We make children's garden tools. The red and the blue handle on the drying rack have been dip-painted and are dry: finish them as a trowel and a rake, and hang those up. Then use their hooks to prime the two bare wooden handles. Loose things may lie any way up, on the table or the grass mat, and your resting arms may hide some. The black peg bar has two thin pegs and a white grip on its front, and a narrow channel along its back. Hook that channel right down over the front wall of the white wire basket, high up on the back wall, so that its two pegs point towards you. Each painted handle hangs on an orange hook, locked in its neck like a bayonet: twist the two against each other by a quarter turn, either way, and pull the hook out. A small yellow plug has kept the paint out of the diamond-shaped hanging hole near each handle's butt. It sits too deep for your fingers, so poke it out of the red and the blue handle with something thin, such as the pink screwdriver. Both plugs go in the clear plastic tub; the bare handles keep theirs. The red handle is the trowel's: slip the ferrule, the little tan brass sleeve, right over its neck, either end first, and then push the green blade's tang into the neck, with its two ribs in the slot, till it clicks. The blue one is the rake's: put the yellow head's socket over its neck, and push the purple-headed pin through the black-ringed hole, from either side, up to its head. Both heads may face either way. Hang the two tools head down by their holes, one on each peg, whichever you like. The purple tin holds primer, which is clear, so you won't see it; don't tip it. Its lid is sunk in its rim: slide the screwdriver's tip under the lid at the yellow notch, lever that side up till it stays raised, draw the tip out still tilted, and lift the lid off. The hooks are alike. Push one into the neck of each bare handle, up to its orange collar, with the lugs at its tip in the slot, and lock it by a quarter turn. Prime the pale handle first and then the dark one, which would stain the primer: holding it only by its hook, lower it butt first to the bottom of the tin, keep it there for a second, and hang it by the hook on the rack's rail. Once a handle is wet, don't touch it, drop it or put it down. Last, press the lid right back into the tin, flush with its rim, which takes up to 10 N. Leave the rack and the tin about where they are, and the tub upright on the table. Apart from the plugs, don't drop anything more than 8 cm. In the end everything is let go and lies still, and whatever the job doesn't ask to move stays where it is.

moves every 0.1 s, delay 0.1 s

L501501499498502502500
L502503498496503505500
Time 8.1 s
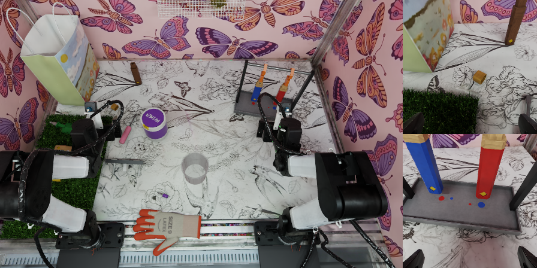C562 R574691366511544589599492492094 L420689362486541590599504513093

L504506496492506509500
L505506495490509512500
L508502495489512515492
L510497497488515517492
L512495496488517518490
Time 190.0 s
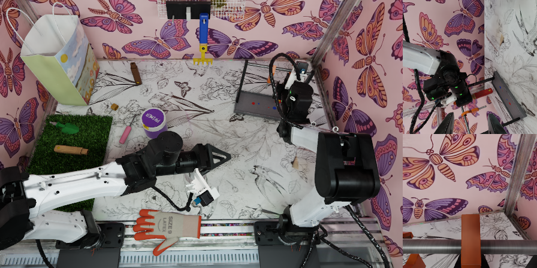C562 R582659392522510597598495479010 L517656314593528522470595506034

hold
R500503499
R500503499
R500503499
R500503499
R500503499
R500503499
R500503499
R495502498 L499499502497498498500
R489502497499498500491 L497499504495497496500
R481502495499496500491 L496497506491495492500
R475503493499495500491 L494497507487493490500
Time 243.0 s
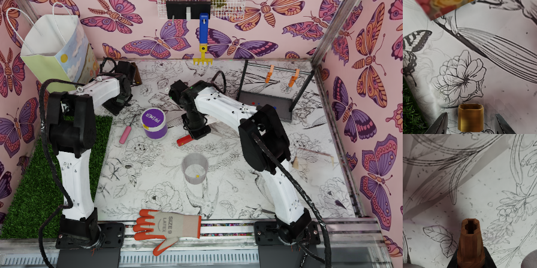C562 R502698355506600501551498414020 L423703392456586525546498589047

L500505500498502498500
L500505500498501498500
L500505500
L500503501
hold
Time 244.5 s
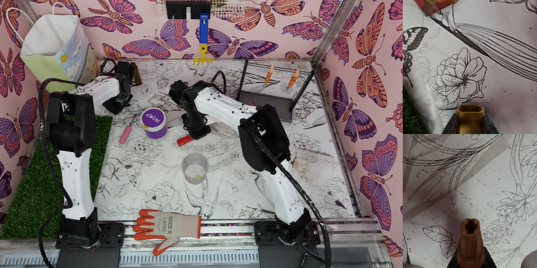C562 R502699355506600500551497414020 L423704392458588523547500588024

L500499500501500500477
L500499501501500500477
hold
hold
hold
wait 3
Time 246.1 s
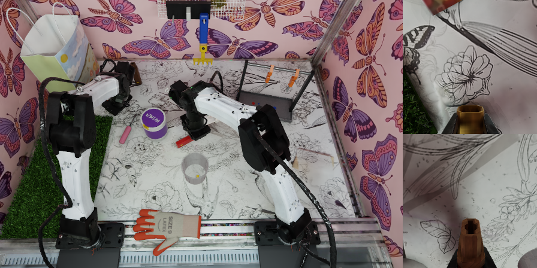C562 R500699354501600499560498420020 L423702389458588520548503588024

R476485495502482511490 L517463481501502494490
R477482496503483511490 L521471473500502494490
R478480497504483512490 L522480466498502494490
R477477497504482513490 L524483459496502493490
R477475496504482513490 L524478458497502492490
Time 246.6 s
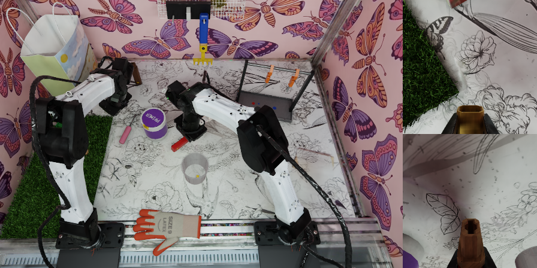C562 R494699352492600497575504434020 L428692379464591520551501586024

R476472495505482514490 L524476460499502492490
R476469494506482514490 L523477458499502492490
R480471496506486512490 L517484470499501494490
R481471495506486512490 L517486470499502493490
R481472494505485512490 L518487467499502493490
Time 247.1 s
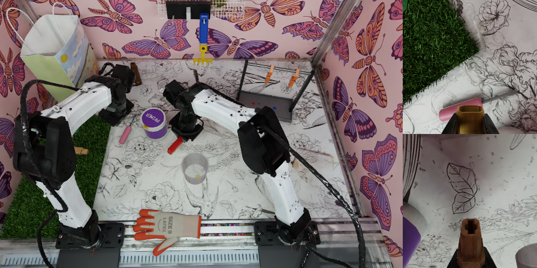C562 R489696350483598496584512447020 L435684366472594521555498584024

R480471493505483513490 L520485459499503492490
R479469491506482514490 L523481457500504491490
R479467490507482515490 L523481457501504491490
R479466489507481515490 L522484456500503491490
R482470493506486512490 L516490468499502493490
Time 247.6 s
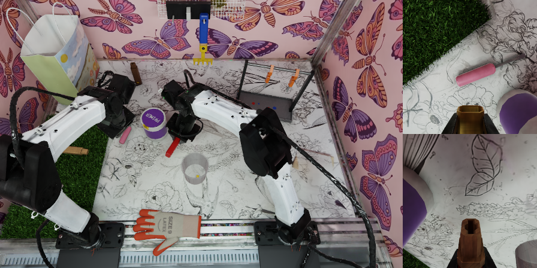C562 R485693347475597493591521463020 L441679350482596523560492580024

R482471492507485512490 L515491468499502492490
R482471490507484512490 L515492465500503491490
R481469488507483513490 L517490458500504491490
R479467487508481514490 L520487455501506489490
R479467486509480514490 L520488456501506488490
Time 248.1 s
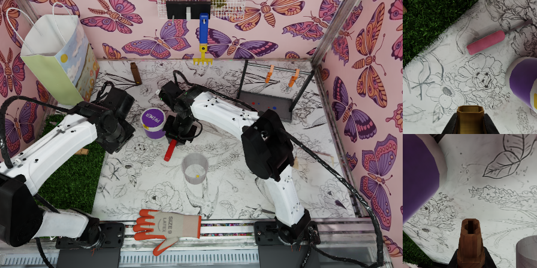C562 R482690343469595491594528479020 L445674336493596526564485575024

R480469487509481514490 L518492457500506489490
R480471487509480514490 L518493457500507488490
R479472488509480515490 L519493456501507487490
R480473490509481515490 L516494461500506488490
R480474490510480515490 L516493460500507487490
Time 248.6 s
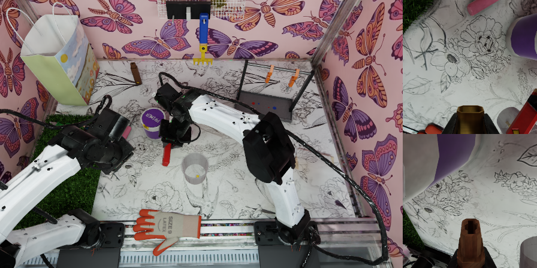C562 R478688339464593489593536499020 L450671321508595529568474568024

R479474491511479516490 L516494459500508486490
R481474493510482515490 L515496462499508487490
R480474493511480516490 L515496461500509485490
R479474493512479518490 L515496459500511484490
R481474494511482516490 L513498467499509487490
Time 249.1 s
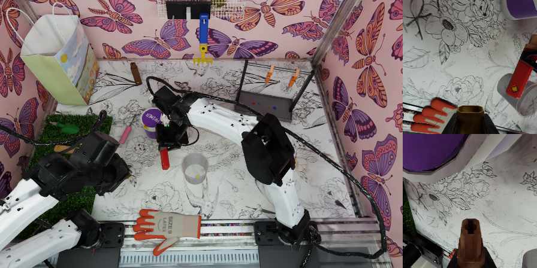C562 R474688337457590487587545523020 L453668304529591530571459557024

R480474494512481517490 L512497469499509487490
R479473494513479518490 L512496472499509487490
R478473492514476520490 L511499474499511488490
R478473492515474520490 L510498479500510488490
R478472491515474521490 L507502490499507492490
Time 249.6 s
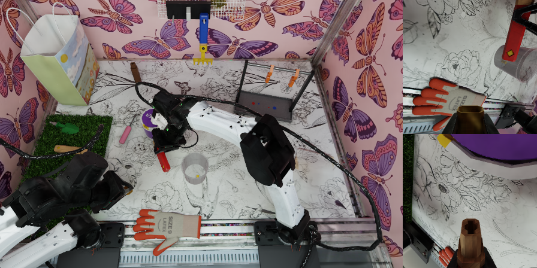C562 R470689335451586485574550545020 L455667294545585528570447547024

R478471491516474522490 L503505498500504494490
R480472490516474522490 L502504503500502496490
R480471491516474522490 L503502503501502497490
R479469491516473523490 L506497502502503497490
R480468491517473523490 L506496502502503497490
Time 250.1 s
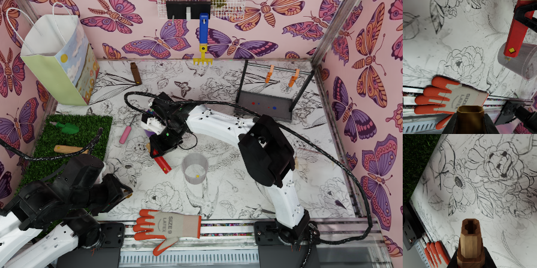C562 R467689332443580481550552569020 L453670294547585526570447548024

R481470489517474523490 L506496502502503497490
R482472488516474522490 L506496501501502497490
R483472488516474522490 L505496501501502497490
R482470489516474523490 L505496501501502497490
R483471489516474524490 L504497501501502497490
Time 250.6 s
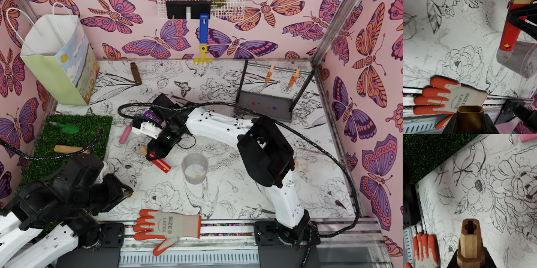C562 R463688330437574476521546586020 L454670294548584526570446547024

R483473488516475523490 L503498501
R484475486516475523490 L502498501
R484476486516475523490
R485477485516475523490
R486478486516475523490
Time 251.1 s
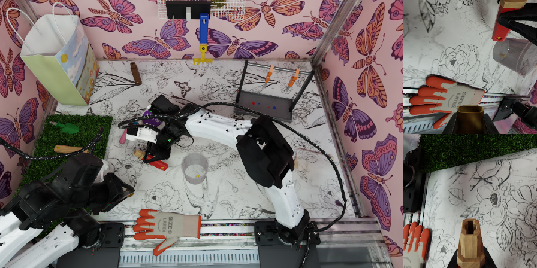C562 R460686327432567470490532594020 L455669294550583525569444546024

R486479486515476523490
R487480485515476523490
R487482485515476523490
R488484484515476523490
R488485483515476523490
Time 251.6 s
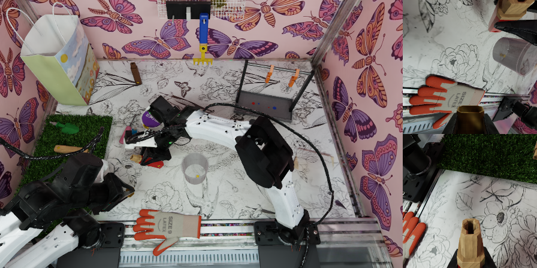C562 R458683324429560464462510592020 L455669294550583525569444546024

R488488483514476523490
R489489483514477522490
R489491483514477522490
R490491482514478522490
R490491481514478522490
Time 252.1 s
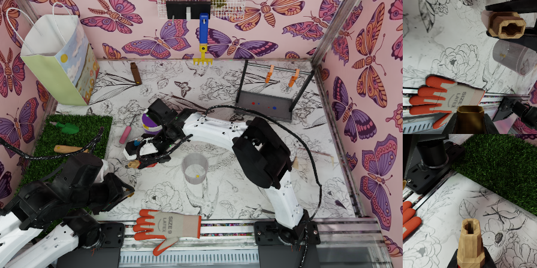C562 R455683320428554456441486580020 L455669294550583525569444546024

R491492481514478522490
R491492481514479521490
R492494481513480520490
R493494481513481519490
R494495482512482518490
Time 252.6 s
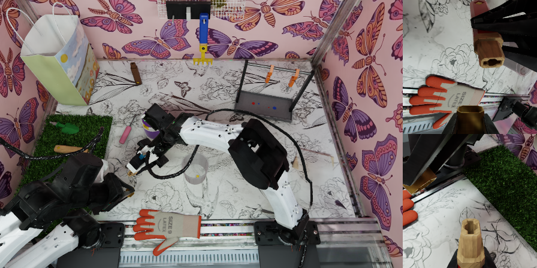C562 R454684316429550450430462561020 L455669294550583525569444546024

R495495483510483517490
R496494486507487514490
R496495487505489512490
R496495486505489512490
R496494487504490511490
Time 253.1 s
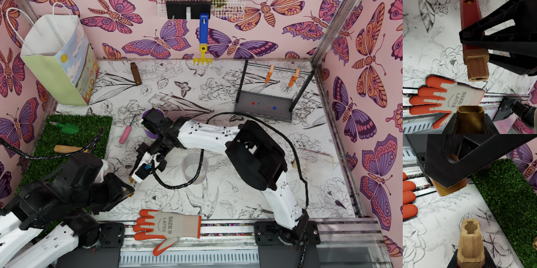C562 R453685312431549447428448546020 L455669294550583525569444546024

R496494488503491510490
R496494489502492509490
R497494489502492508490
R497494488501492508490
R497494489500494507490
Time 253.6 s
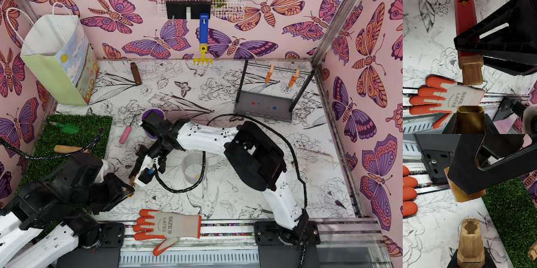C562 R453686311432548445428441537020 L455669294550583525569444546024

R498494490499495506490
R498493492498496505490
R497491492498496505490
R496490493498496505490
R496490493498496505490
